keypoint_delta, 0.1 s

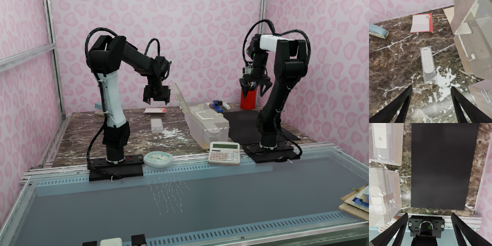R 305 326 1336, -6 97 22, 96 0 28, 80. L -122 371 1372, 1 75 66, 100 2 -4, 71. Camera 520, 0 32 95, 100 0 0

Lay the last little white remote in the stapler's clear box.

R500500500500500500500499500 L497531558488477532480485507
